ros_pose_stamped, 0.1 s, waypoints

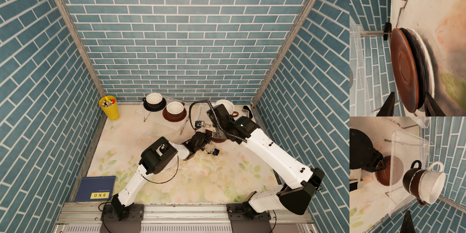R 326 -159 290, 71 -11 -70, 69 -10 72, 0. L 407 -176 45, 61 -70 -36, -24 27 -93, 39. Camera -132 57 892, 65 -1 -76, -1 -100 0
right_pose: {position: {x: 0.3260, y: -0.1587, z: 0.2903}, orientation: {x: 0.699, y: 0.601, z: 0.252, w: 0.295}}
right_gripper: {position: 0.0000}
left_pose: {position: {x: 0.4066, y: -0.1756, z: 0.0455}, orientation: {x: -0.290, y: 0.771, z: -0.531, w: 0.198}}
left_gripper: {position: 0.0386}

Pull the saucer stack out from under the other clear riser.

right_pose: {position: {x: 0.3254, y: -0.1587, z: 0.2902}, orientation: {x: 0.696, y: 0.605, z: 0.252, w: 0.293}}
left_pose: {position: {x: 0.4031, y: -0.1701, z: 0.0332}, orientation: {x: -0.295, y: 0.776, z: -0.521, w: 0.197}}
left_gripper: {position: 0.0283}
